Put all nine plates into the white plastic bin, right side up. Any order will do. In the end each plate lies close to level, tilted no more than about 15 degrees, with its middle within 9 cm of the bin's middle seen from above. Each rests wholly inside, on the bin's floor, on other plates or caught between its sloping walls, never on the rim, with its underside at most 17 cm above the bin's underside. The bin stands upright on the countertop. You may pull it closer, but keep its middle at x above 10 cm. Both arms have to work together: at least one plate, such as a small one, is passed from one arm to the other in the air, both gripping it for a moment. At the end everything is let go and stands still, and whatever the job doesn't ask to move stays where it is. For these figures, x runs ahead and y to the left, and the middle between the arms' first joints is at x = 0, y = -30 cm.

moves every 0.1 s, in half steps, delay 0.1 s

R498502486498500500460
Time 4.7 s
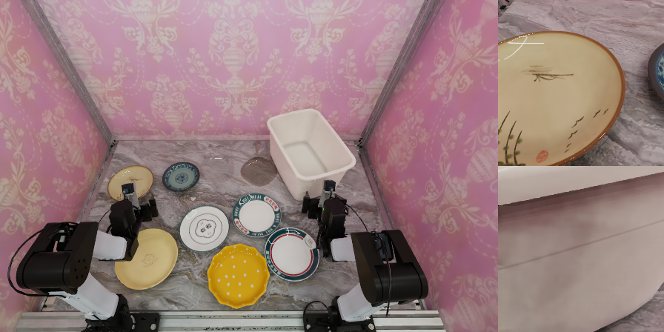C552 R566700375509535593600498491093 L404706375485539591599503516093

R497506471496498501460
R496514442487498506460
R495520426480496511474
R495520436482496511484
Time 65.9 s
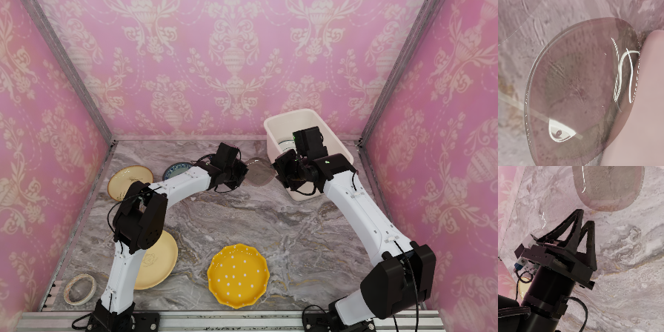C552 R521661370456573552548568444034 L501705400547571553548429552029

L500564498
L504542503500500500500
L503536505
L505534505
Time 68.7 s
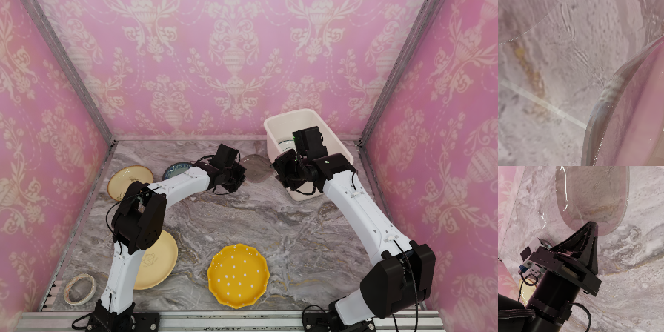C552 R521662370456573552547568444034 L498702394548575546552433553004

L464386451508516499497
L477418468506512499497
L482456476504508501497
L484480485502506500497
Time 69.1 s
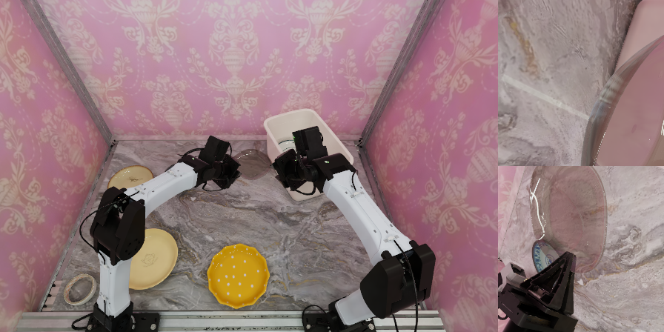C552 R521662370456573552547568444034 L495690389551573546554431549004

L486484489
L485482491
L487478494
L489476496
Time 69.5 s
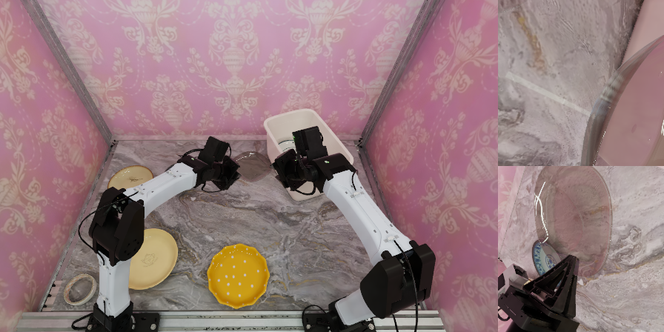C552 R521662370456573552547568444034 L494691388551574544555433549004

L494472499
L498480500
L500494500
L500506500
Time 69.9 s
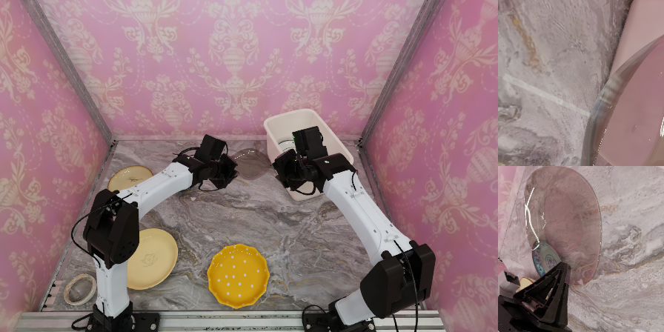C552 R521662370456573552547568444034 L493687387552572546555431547004

L500508502
L500506502
L501504504
L501504504
L502502502
L502504502
L502502502
L502504502
L502504502
L500504502
L500504502
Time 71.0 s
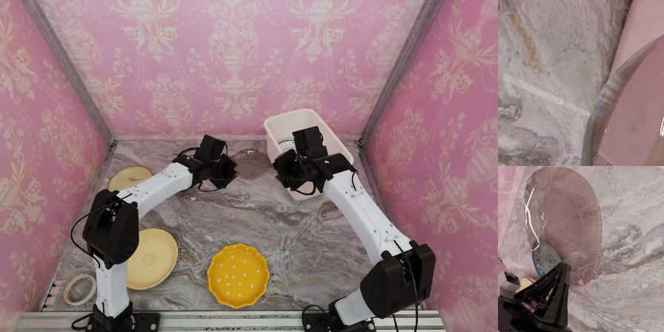C552 R521662370456573552547568444034 L493687387552572546555431547004

L500504502
L500504502
L502504500
L500492486498504502497
L501480474495510503497
L501460458495514503497
L503434448498518502497
L505410450502518498497
L505388458509518494497
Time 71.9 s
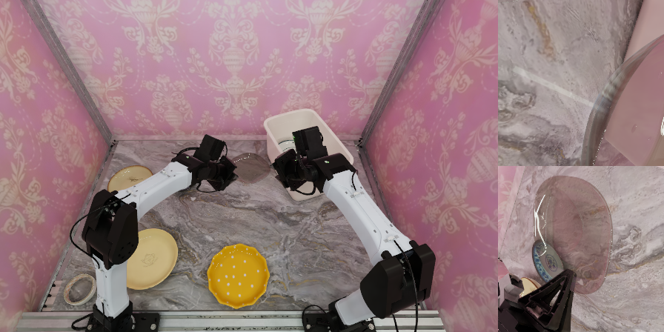C552 R521662370456573552547568444034 L492687384552575540558434548004

L506404468511514494497
L505434474507510495497
L504462478502506498497
L503474480
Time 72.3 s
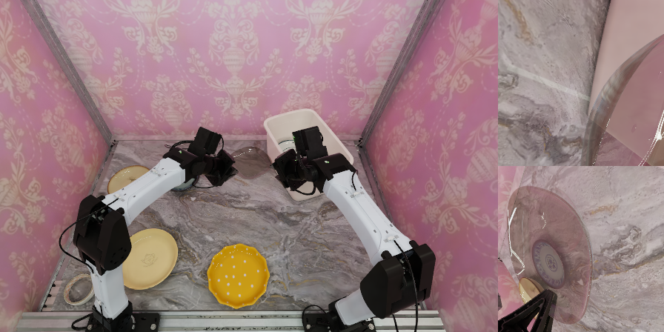C552 R521662370456573552547568444034 L493677382556573540559431543004

L505472485
L506470487504504499497
L506470489504504499497
L503472492505504497497
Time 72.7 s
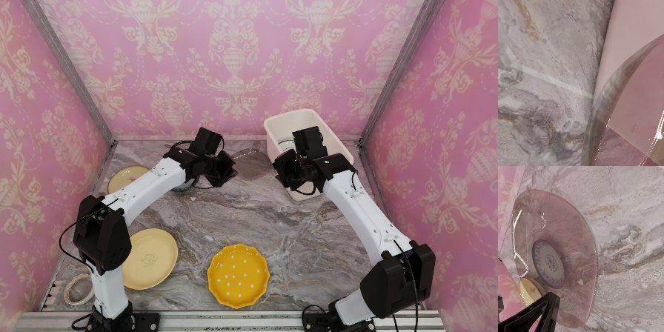C552 R521662370456573552547568444034 L493677380556573539560432543004

L501478496
L498490498
hold
L500506502
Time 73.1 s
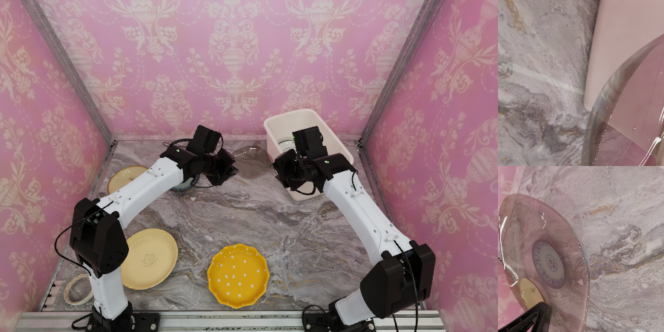C552 R521662370456573552547568444034 L493673379557572539559430541004

L500506502
L500506502
L500506502
L500506502
L500506502
L500506500
L500506500
L500506500
L500506500
L500506500
L500506500
L500506500
L500506500
R492510509500500502500 L500506500
R485520518499502504500 L500506500
R477534526497502506500 L500506500
R472542530495504505500 L500506500
R477536524497504506500 L500504500
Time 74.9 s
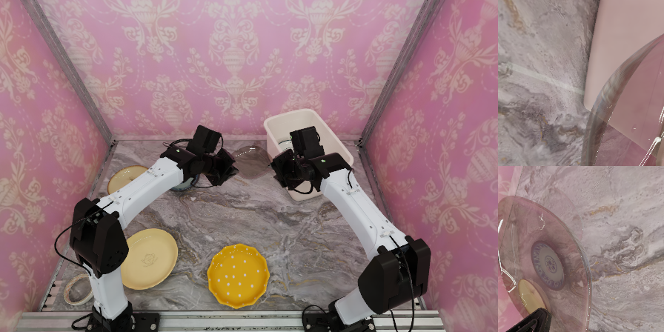C552 R519664372456574551547568443034 L494673379558572539559430540004

R480534521
R483528517
R483528517
R485530516
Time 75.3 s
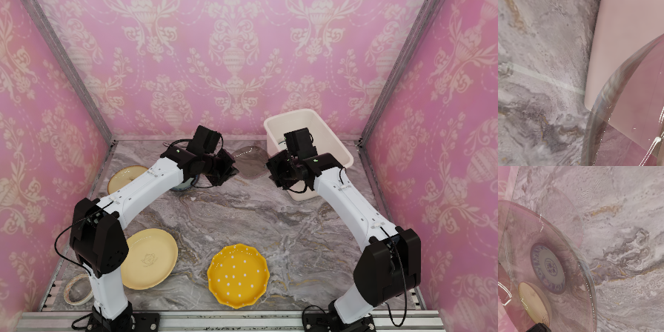C552 R516668375455574550545568442034 L494673379558572539559430541004

R488526512
R490526510498502500500
R490526508
R492530509496502499500
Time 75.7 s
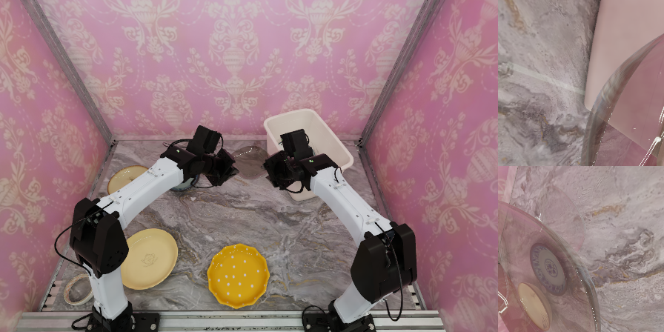C552 R514670376454573550545568442034 L494673379558572539559430541004

R492528509
R497522506498502500466
R497516504500502500466
R500514502500502500486
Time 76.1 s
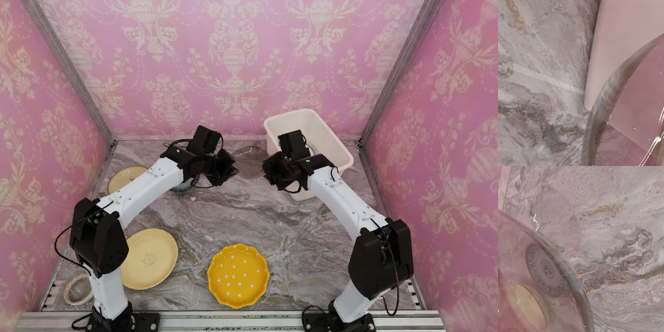C552 R514673377455575549546566441009 L493673379558572540559430541004

R497510504 L500504498
R495510503 L500504498
R495510503 L500504498
R495508503 L500504498
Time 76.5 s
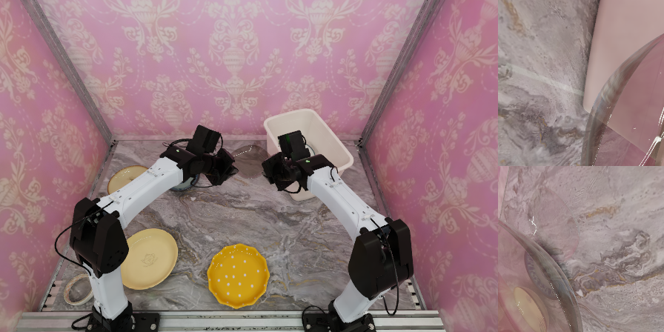C552 R514673377455575549545566440003 L493673380557571540559430541004

R498506502
R498504502
L501498496
L503498496
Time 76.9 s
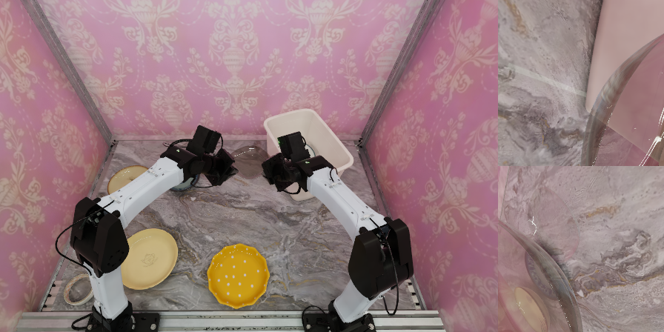C552 R514674377454574549544567440003 L493674380557572540559431541004

L503496496
L503496496
L503496496
L503496496
L503496496
L503496496
L503498496
L503496496
L503496496
L503496496
L502496498
L502496498
L502496498
L502496498
L502496498
L502496498
L502496498
L502496498
L502496498
L502496498
L503498496500502500526
L501498496500502500526
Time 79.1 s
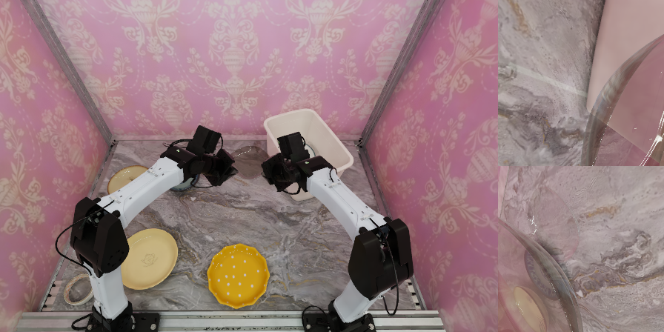C552 R513674378455574550547567442003 L493674379557573538559431542010

L487486494502500502519
R506494499495508507497 L460478499503492505500
R506492499495508507497 L434458496505486507500
R504492499495508507497 L419438490509482506500
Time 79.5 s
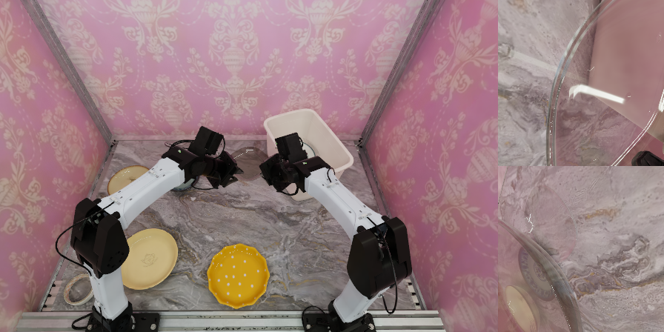C552 R513675378455575549549566444003 L495672374560573534561431540029

R503492496495506507497 L420446494509482506500
R512488502493512505497 L405466496507474507500
R523486508494518501497 L395494494504468513500
R532480516494524497497 L384510492500464514500
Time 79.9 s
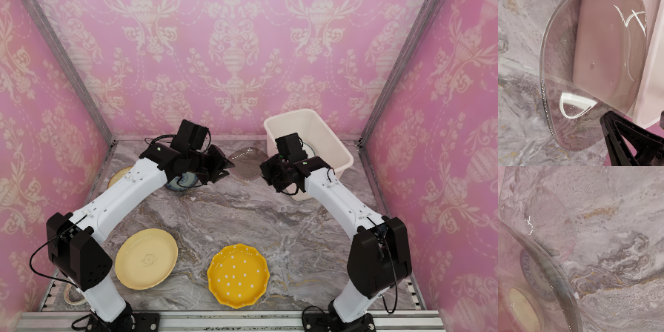C552 R513676377456575549546566440003 L488661371561569539557428538029

R538470527497530495497 L377508495502458514500
R540466536497534493497 L374506498504454513500
R546468539497536493497 L373512496504452513500
R552474540495538493497 L373518496503452515500
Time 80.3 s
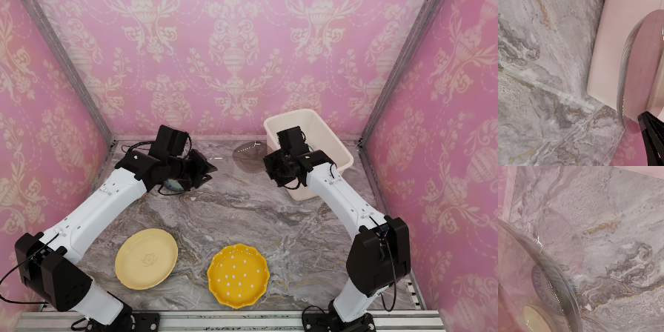C552 R517670382464576554537565434003 L473658366554570547554429545029

R556480538494540491497 L373522496503450515500
R558480541494540491497 L373524496503450515500
R560486541492540490497 L371526494502450514500
R566492542492538490497 L371526494502450514500
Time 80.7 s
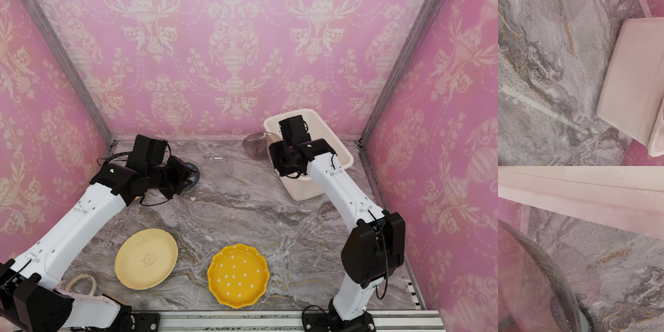C552 R523667388474577558528563428003 L460658362545570555549429550029

R568496540490538488497 L372528492502450514500
R568500538490536488497 L372530490502450514500
R564502538490532488497 L370532487502450514500
R563506535490530490497 L372530488502450514500
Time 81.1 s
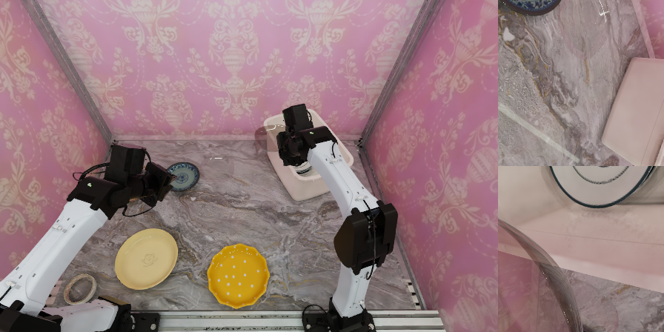C552 R531665395486580559516560422003 L446659359534570563543429556029

R561508535492524490497 L373530486502450514500
R557510532492520490497 L373530484502452514500
R553508532492516490497 L375532484500452514500
R553508536493510493497 L375532482500452514500
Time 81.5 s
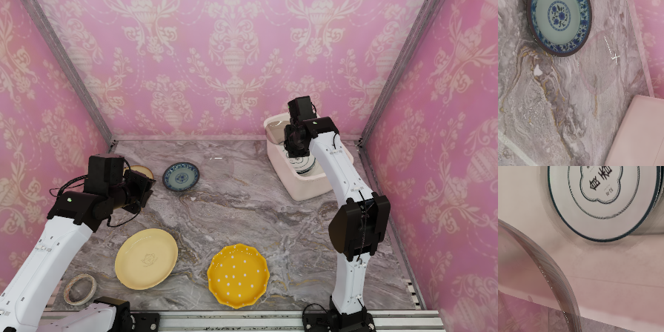C552 R538665402494582557509558419003 L431660356521569569535429561029

R553512536495506495497 L376532480500454514500
R555516534495502495497 L376532478502454514500
R547514533496498497497 L376528478501456516500
R539508533 L378528479501456516500
